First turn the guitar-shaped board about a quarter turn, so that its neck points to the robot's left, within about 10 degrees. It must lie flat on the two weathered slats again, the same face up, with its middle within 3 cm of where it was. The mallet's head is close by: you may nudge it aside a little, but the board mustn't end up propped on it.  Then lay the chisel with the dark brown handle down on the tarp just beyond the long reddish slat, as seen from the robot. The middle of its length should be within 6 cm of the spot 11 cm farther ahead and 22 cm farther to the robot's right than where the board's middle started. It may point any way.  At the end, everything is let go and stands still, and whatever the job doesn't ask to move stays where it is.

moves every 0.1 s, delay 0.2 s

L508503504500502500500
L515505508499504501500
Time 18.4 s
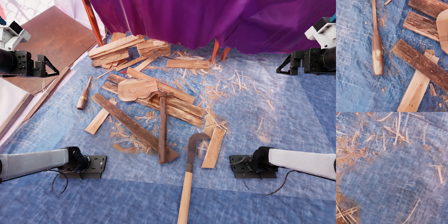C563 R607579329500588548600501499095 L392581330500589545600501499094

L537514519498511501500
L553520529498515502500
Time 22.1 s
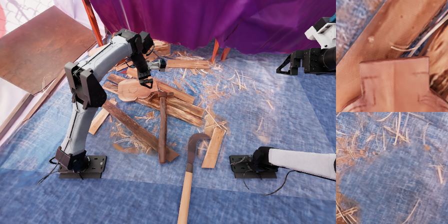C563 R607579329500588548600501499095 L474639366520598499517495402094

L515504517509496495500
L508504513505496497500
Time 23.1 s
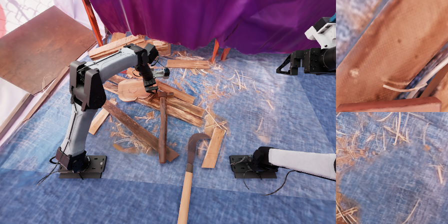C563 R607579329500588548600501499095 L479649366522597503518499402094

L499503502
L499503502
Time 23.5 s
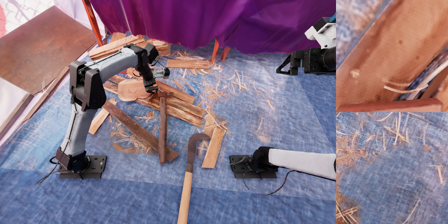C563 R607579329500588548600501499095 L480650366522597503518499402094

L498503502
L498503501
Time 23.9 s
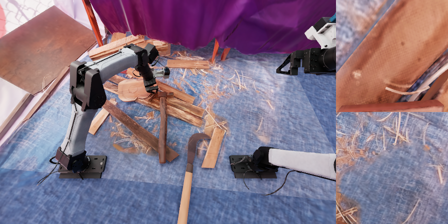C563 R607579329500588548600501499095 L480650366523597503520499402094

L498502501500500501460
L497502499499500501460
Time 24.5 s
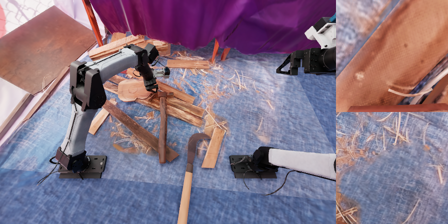C563 R607579329500588548600501499095 L480650367523597504520500402077

L500484503502497498490
L500482508503492498490
L495477520504479497490
L491471530504467496490
L485470539504458496490
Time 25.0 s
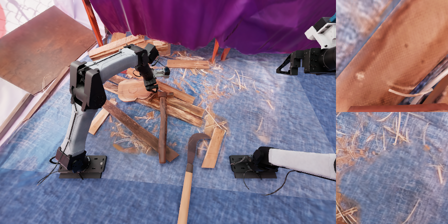C563 R607579329500588548600501499095 L480650367523597505522499402077

L478470547506453496490
L471478546505452497490
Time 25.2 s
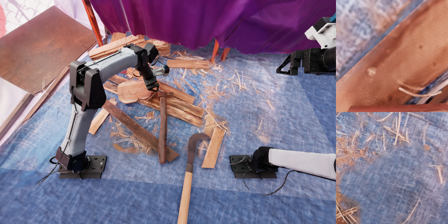C563 R607579329500588548600501499095 L480648369523597507536499407078

L466486541502451497490
L464489538502451497490
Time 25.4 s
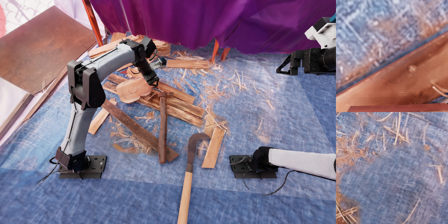C563 R607579329500588548600501499095 L477645375522596514555499417078

L462487535503451497490
L460484530503451497490
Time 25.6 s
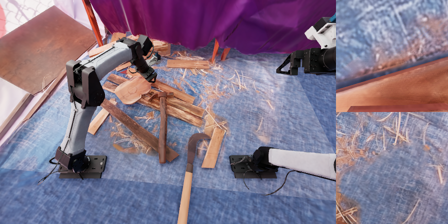C563 R607579329500588548600501499095 L472645381519597518573499432078

L460482527504451497490
L460482522504451497490
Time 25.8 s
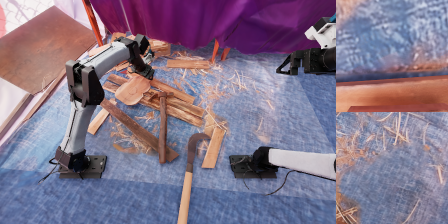C563 R607579329500588548600501499095 L466646385514597521587498451078

L460483517504451497490
L460484510504451497490
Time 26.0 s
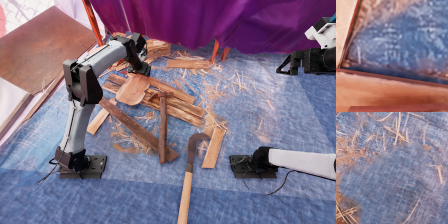C563 R607579329500588548600501499095 L460646388510597524596497472078

L460484504504451497490
L460481498504451497490
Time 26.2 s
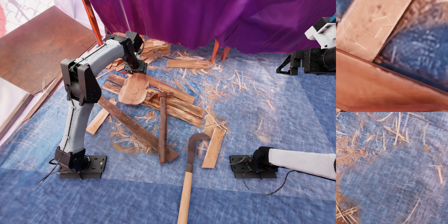C563 R607579329500588548600501499095 L455646390504597525600497495078

L462469498507451497490
L461469494507450497490
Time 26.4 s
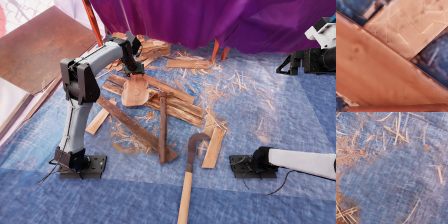C563 R607579329500588548600501499095 L450650388499597522599498517078

L462469490507450497490
L467469485507450496490
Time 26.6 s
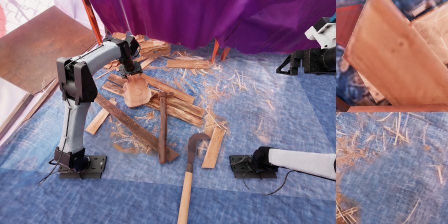C563 R607579329500588548600501499095 L445649387494597522592497539078

L472469482507449495490
L479468480509448494490
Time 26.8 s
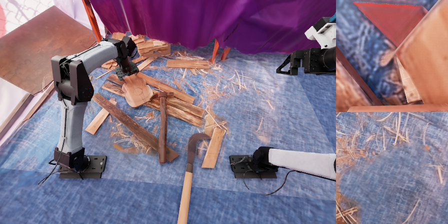C563 R607579329500588548600501499095 L438649384488597519581499558078

L482469479509448495490
L486471476508451496490
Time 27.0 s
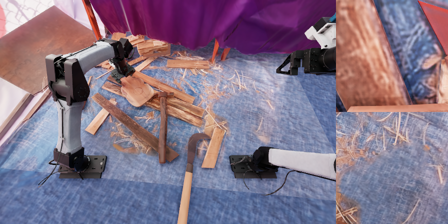C563 R607579329500588548600501499095 L434649381484598515565499576078

L489473475507453496490
L492481479505463498490
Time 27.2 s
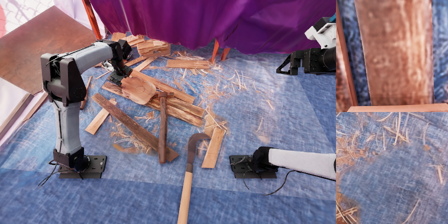C563 R607579329500588548600501499095 L432649377483598512545497589078

L497487486504471498490
L504491496505480497490
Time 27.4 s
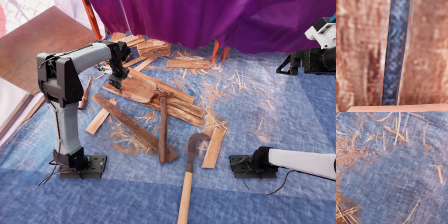C563 R607579329500588548600501499095 L428648371478597507527499596078

L505494500504488497490
L505496500502494498490
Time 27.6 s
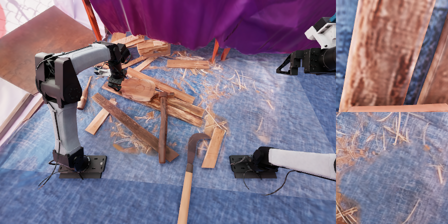C563 R607579329500588548600501499095 L427649369477597504514499599078

L504498500501497499490
L504498500
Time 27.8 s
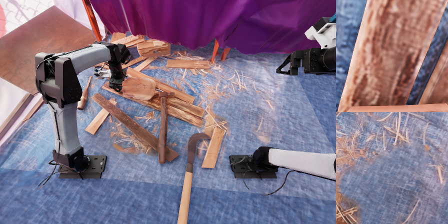C563 R607579329500588548600501499095 L428649369478597504508498600078

L504498500
L503498500
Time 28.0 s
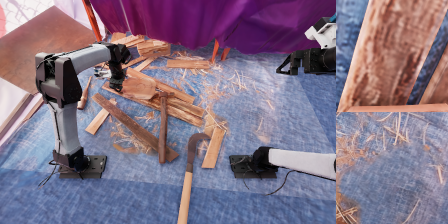C563 R607579329500588548600501499095 L428649369478597504507498600078

L503498500
L505498499
L506497498
L506497498
L506497498
L506497498
L506497499
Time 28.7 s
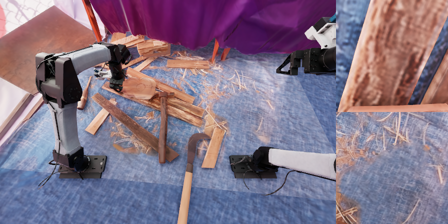C563 R607579329500588548600501499095 L428650369478597503506498600078

L506496499
L506496499
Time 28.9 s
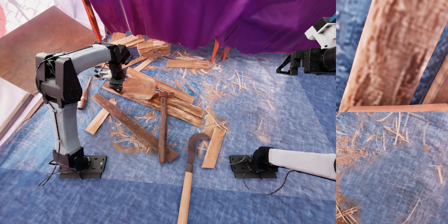C563 R607579329500588548600501499095 L428650368478597503506498600078

L505497499
L504497500
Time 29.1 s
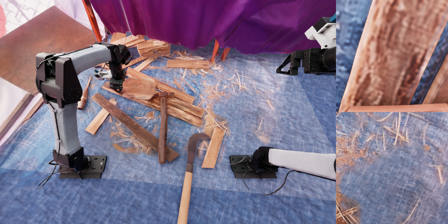C563 R607579329500588548600501499095 L428650368477597504506498600078

L505497500
L505497500
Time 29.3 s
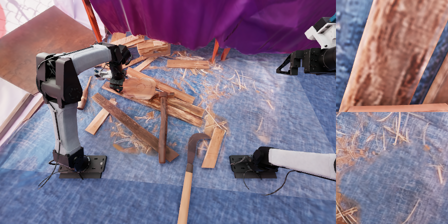C563 R607579329500588548600501499095 L428650368476597504506497600078

L504497500
L503497500
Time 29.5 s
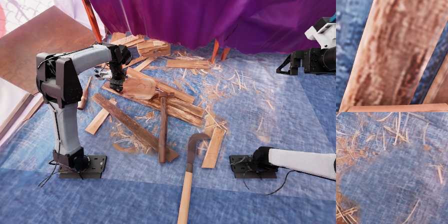C563 R607579329500588548600501499095 L428650368476597504505497600078

L503497500
L503497500
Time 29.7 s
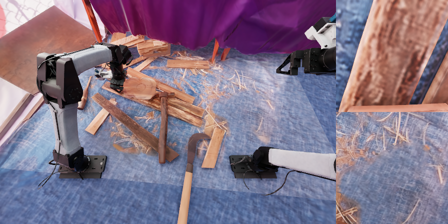C563 R607579329500588548600501499095 L428650368476597504505497600078

L503497500500500498517
L502497500500500498517
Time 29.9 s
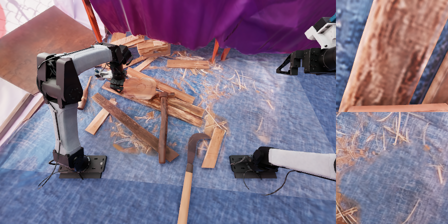C563 R607579329500588548600501499095 L428650368476597504505497600078

L502497500500500498516
L494499502
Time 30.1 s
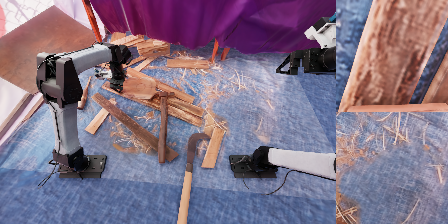C563 R607579329500588548600501499095 L430650368477597504505497600085

L486498504500499503500
L488498503
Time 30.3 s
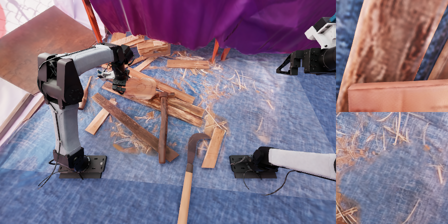C563 R607579329500588548600501499095 L433649367481598504506497600093

L489492504502500502500
L491486505503500502500
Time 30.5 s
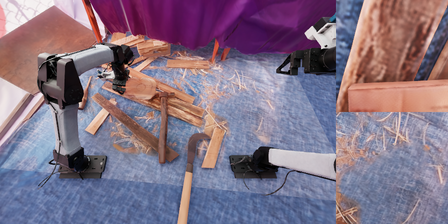C563 R607579329500588548600501499095 L433649367481598504506497600093

L495474506506501501500
L498465507509501500500
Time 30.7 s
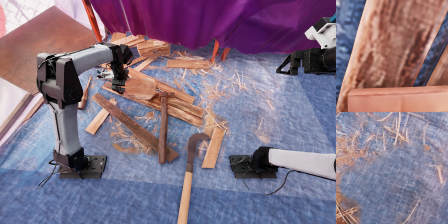C563 R607579329500588548600501499095 L432649368481598504505497600093

L494465504507508501500
L490471501504514502500
